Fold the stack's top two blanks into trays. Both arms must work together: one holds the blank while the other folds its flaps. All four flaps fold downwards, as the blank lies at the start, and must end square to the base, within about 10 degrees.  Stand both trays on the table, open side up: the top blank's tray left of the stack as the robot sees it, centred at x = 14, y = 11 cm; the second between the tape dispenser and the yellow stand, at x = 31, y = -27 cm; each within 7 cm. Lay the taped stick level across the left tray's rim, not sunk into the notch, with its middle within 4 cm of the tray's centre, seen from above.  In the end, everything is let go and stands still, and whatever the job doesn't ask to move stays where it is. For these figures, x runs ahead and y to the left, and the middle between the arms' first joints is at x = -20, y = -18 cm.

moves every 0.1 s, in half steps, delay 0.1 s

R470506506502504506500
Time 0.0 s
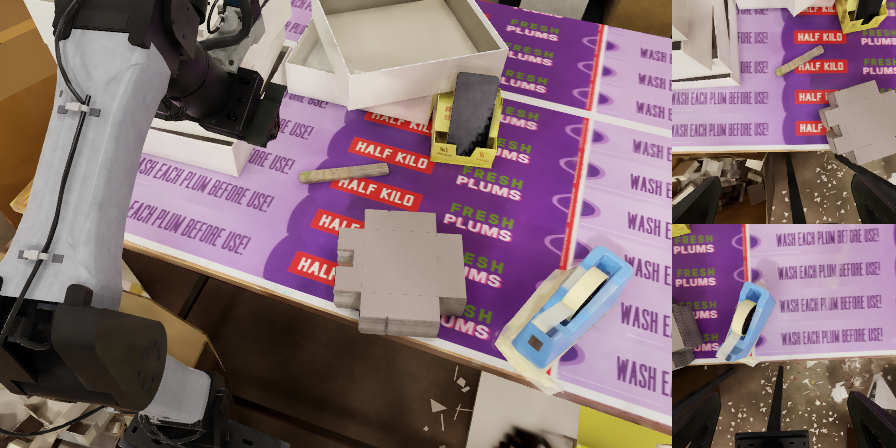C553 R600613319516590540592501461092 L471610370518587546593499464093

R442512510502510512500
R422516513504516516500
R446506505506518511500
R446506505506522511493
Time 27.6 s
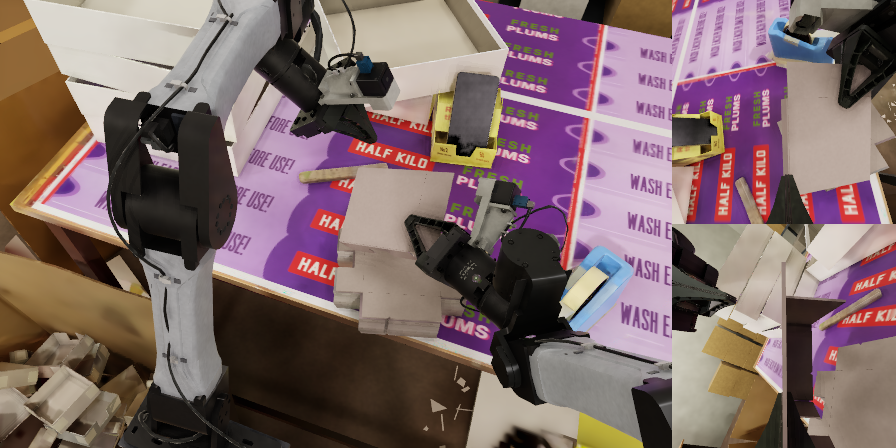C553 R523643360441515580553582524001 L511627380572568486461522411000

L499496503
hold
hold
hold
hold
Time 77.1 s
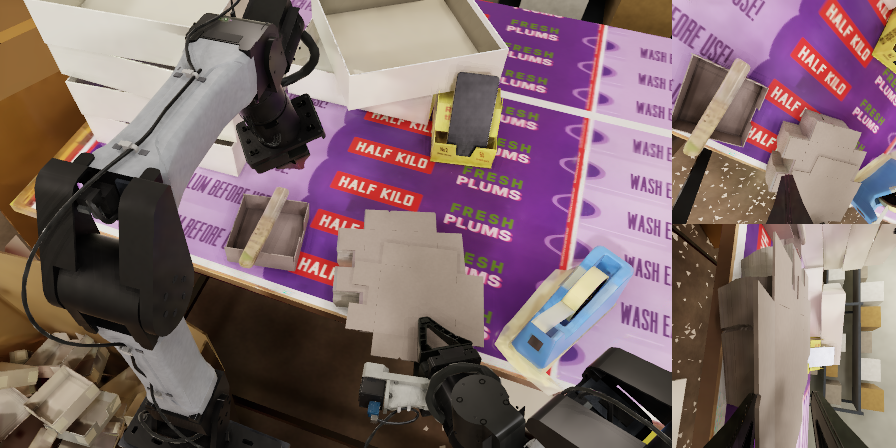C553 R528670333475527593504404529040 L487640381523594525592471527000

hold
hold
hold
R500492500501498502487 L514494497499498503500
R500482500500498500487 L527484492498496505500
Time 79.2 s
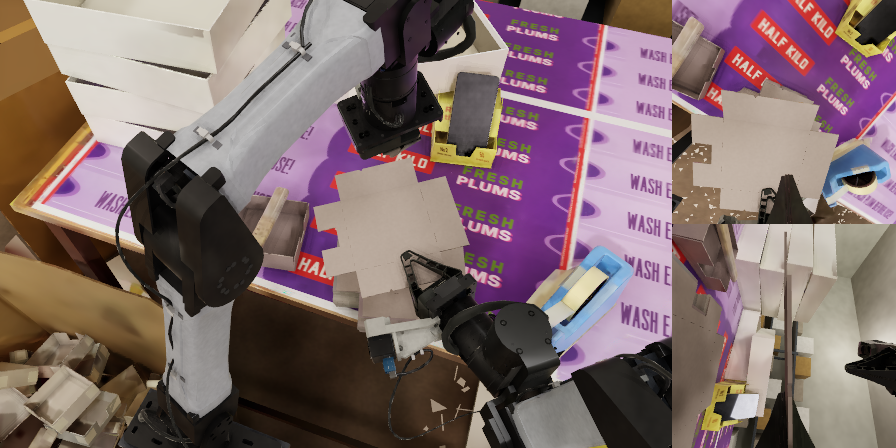C553 R521647349444498583485402488001 L517623371511596525592481533000

R464504513517472488500 L510518505500490513500
R470506517515476488500 L509518501498492513500
R475508513511480490500 L508520504498492513500
R481506511510484492500 L506520504500492513500
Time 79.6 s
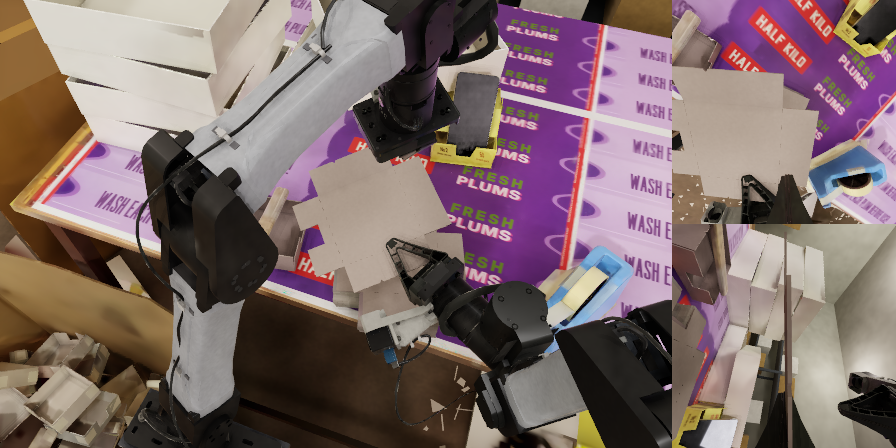C553 R516646352433495574482404477001 L521623370508596526592482536000

R486510507508486493500 L502520506500494513500
R486512507506488494500 L500520506500494513500
R486510509506488494500 L500522506498494511500
R485508512508488493500 L502524506498494513500
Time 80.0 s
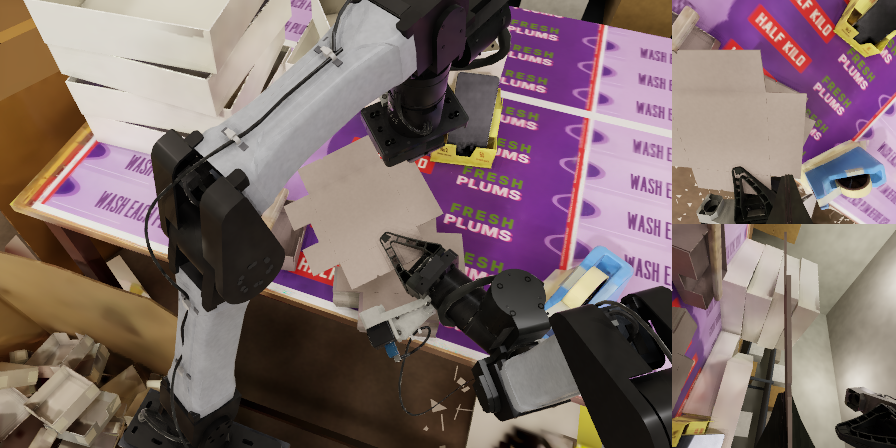C553 R514645354429493570481406472001 L522624369507596526591483537000

R490510508504492494500 L500522506498496511500
R492514503503494497500 L498520507500496511500
R496516501 L495518508500496511500
R497516503 L493518509500498511500
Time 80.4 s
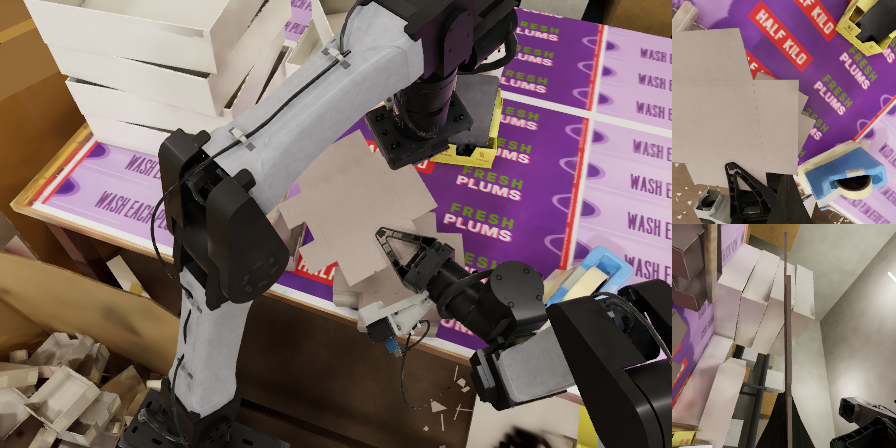C553 R513645355426492567481407468001 L523625368506596526591484538000

R499512503 L493518509498498511500
R499510503 L492518507498498511500
R498510501 L495516508499498509500
R498506501 L496508506
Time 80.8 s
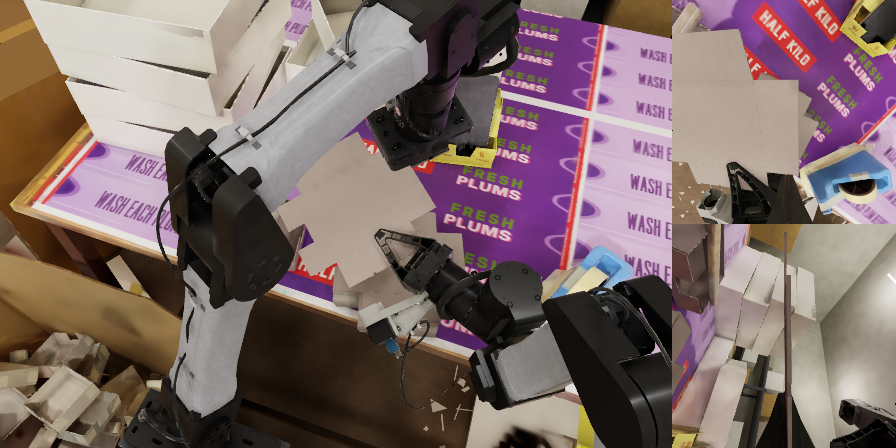C553 R513646355425492566481407468001 L523626369503597525591487539000

L497502503
hold
hold
hold
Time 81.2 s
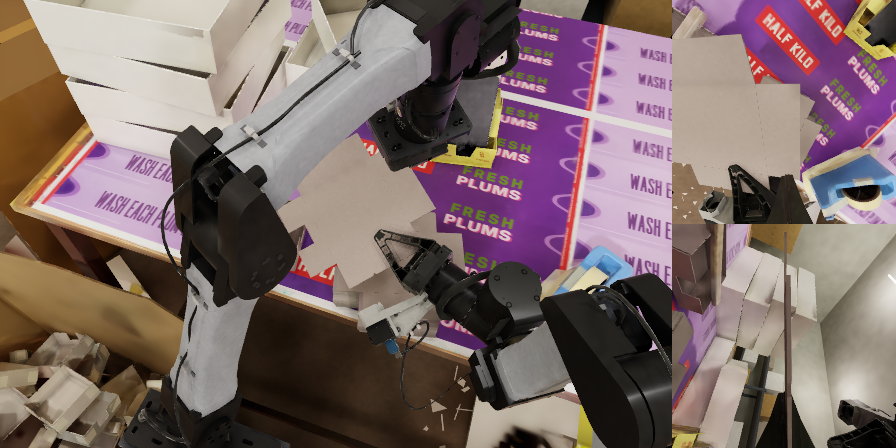C553 R513646355425493566481407468001 L522627369501597525591488539000

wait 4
L494528513497498503500
L489554527494494506500
L489558523493494509500
L487570524491496510500
L493576522494498506500
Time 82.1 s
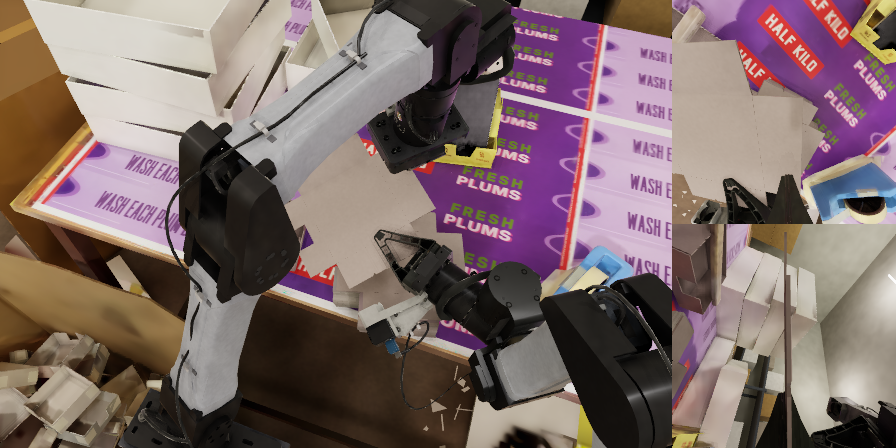C553 R513646355425493566481407468001 L522632372499597524591490541000

L484576514496498506500
L472572504494500506500
L462550495496502506500
L455524489
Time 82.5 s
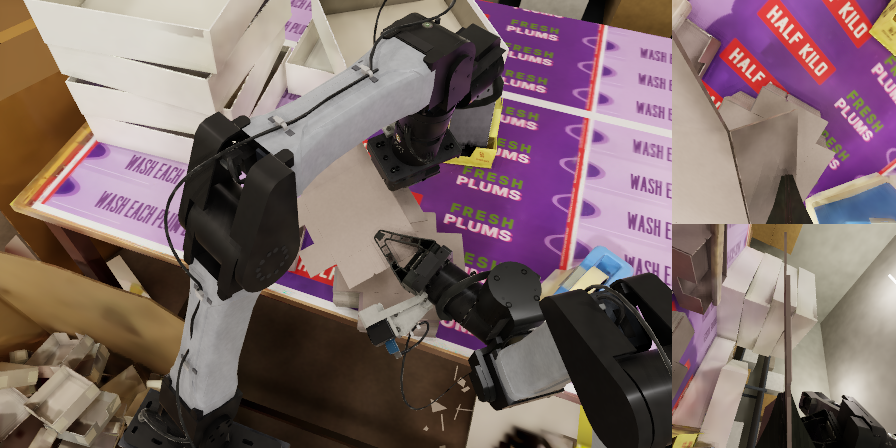C553 R513647355425493566480407468001 L522645375496598521590494543000

L464500490
L474488492
L483488495
L488492496
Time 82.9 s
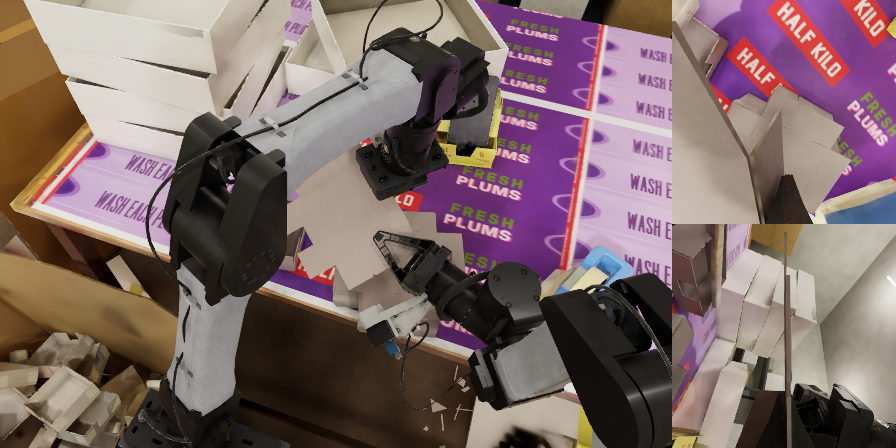C553 R512647355424493565481407467001 L519647374495598521590495543000

L502478499
L516464503
L509436501500502494500
L498426494498504490500
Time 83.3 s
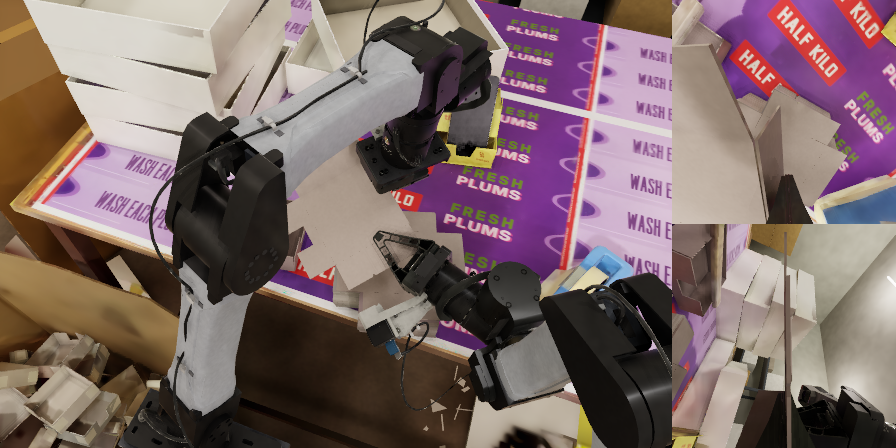C553 R512647355425493565481407467001 L519643374496598521590495543000

L469438496491506480500
L449454506487510471500
L441464507485512469500
L437470502484518468500
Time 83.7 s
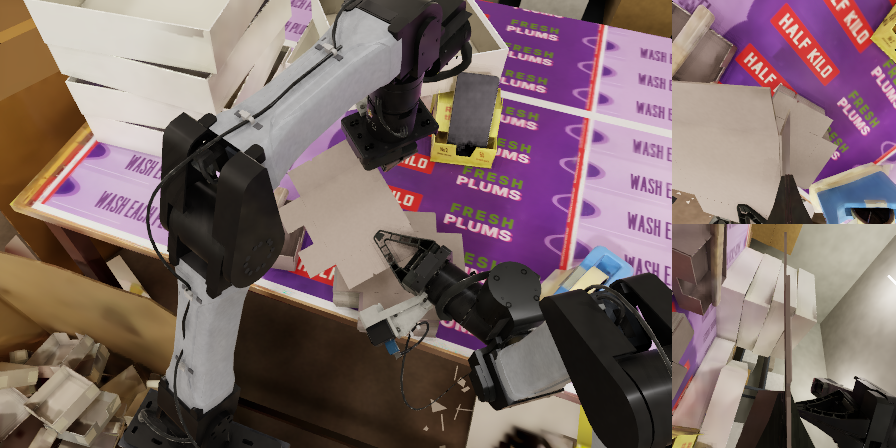C553 R513647355425493566481407468001 L513635377503598517589490544000

L436488500481522464500
L438502499480524467500
L444518505479524465500
L457530509481526460500
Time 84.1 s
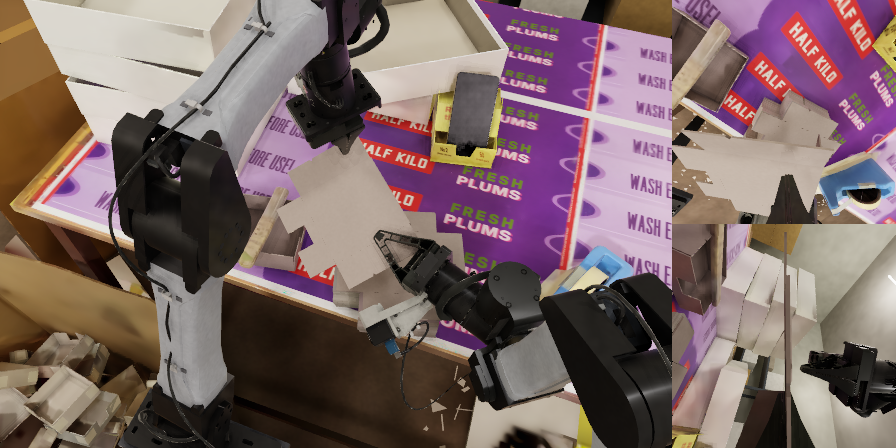C553 R513647355425493566481407468001 L500633381516598509588481543000

L474528503483524466500
L500546500489520474500
L522562501491518482500
L530566489493512486500
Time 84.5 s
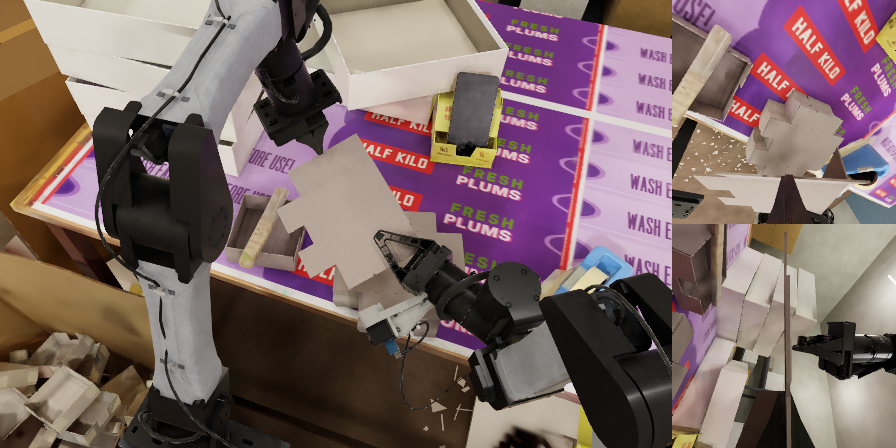C553 R513647355425493566481407468001 L494638384529596502588473539000

L530558476492508490500
L528540466493506492500
L527520463495506493500
L519504470499504492500
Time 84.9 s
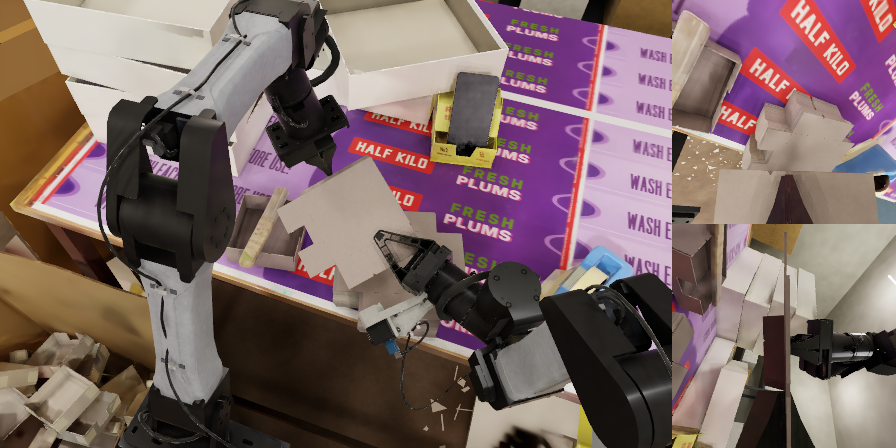C553 R513647355425493566481407468001 L497648383531595497589472536000

L515492477501502491500
L510486486502502493500
L505484492502502493500
L498470501502502493500
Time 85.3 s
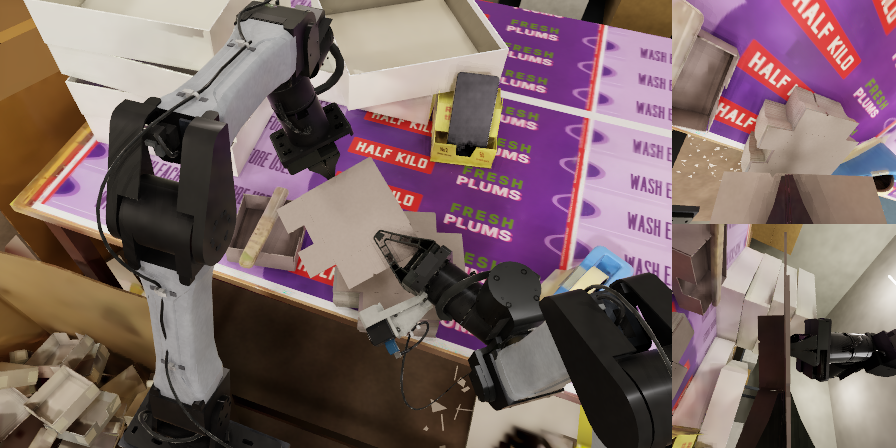C553 R513647355425493566481407468001 L498649382531595496589473536000

L491454510504502492500
L482434498512500491500
L472428482516498490500
L462444454524496491500
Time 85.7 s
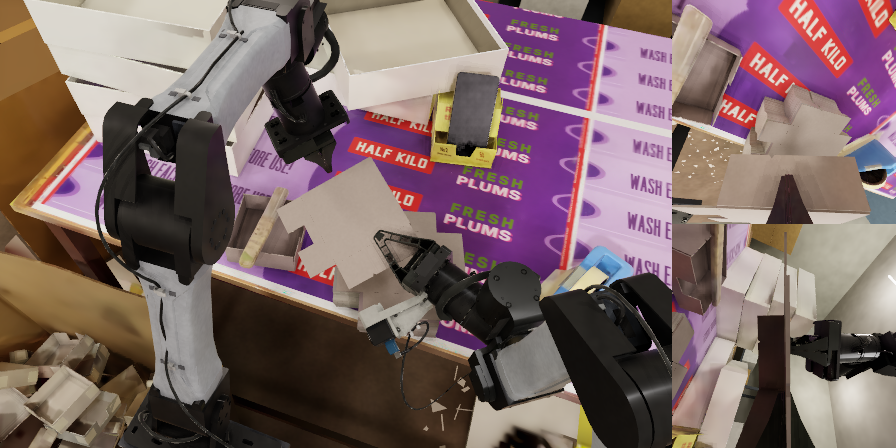C553 R513647355425493566481407468001 L496644382531595498589472537000

L457456435537496491500
L458476432535496491500
L457508433530494495500
L456536437531492497500
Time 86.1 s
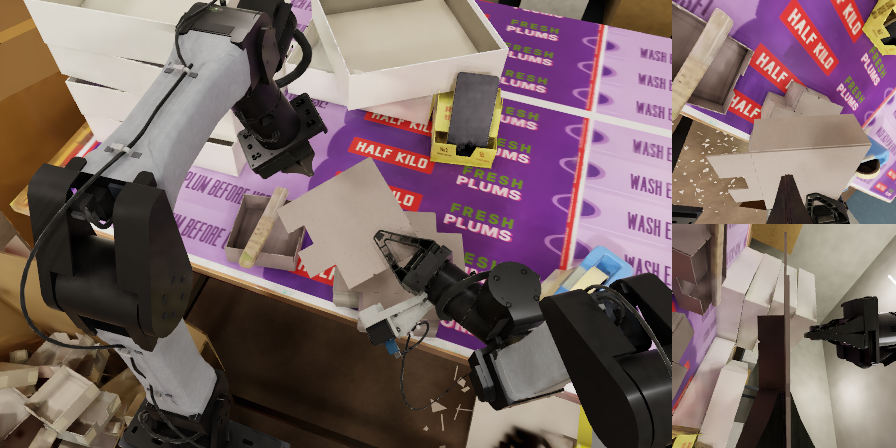C553 R513647355425493566481407468001 L490636373535592516586461533000

L458544437527492499500
L468556454525492497500
L480572475525492497500
L499578492511496500500
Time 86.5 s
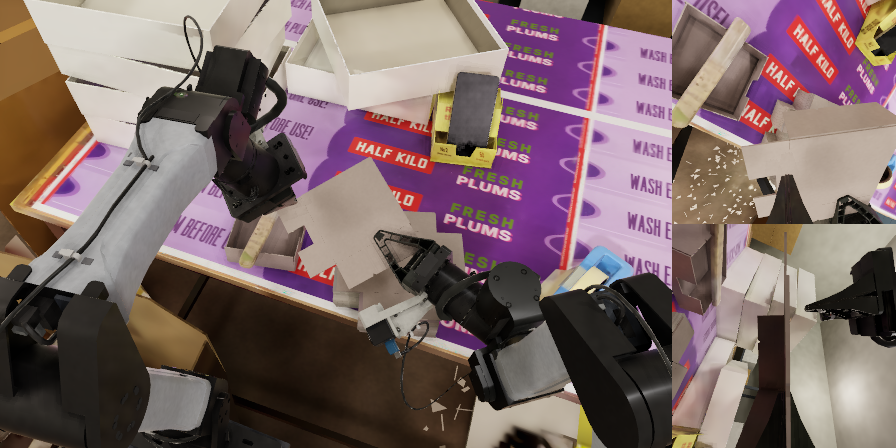C553 R513647355425493566481407468001 L485643366536586535584453528000

L513570500
L527544509
L534534507
L528524501
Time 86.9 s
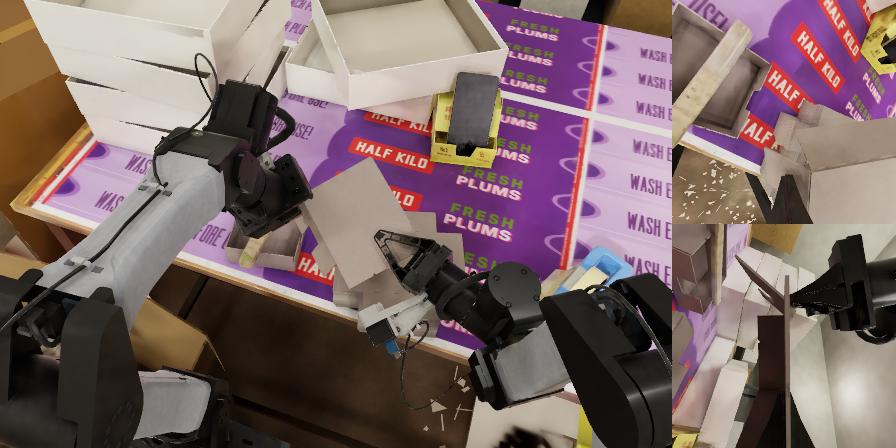C553 R513647355425493566480407468001 L487651368535585539584453528000

L521516499
L513508500
L510504498
L497502492
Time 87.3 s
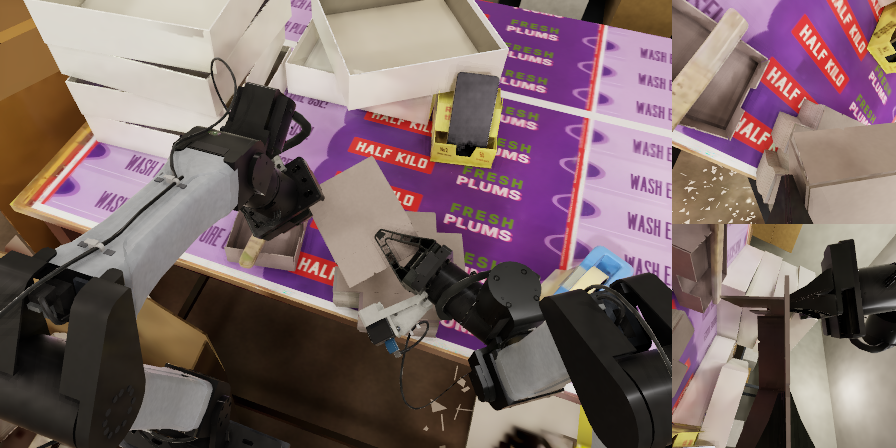C553 R513647356426493567480407468001 L489653369533586538584455530000

L487504488
L474484475
L463466462
L465432455505504496500
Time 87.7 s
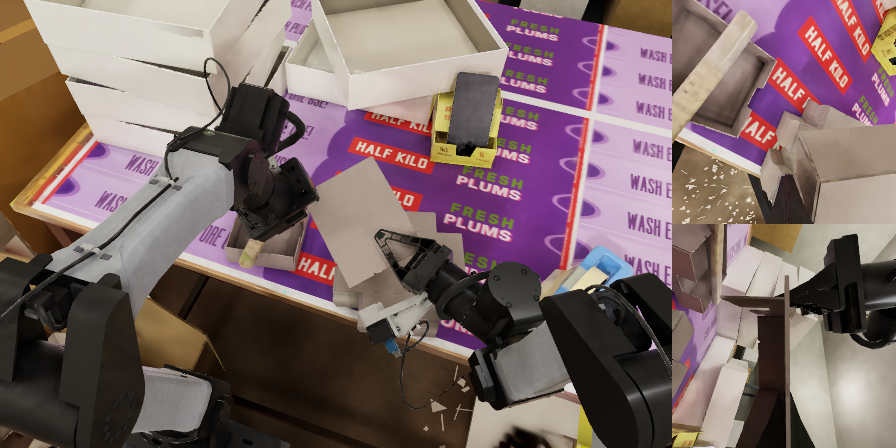C553 R513647356426493566480407468001 L486652367532587537584456532000

L476402462509506495500
L488400479514508493500
L494418489514508493500
L499456492508508493500
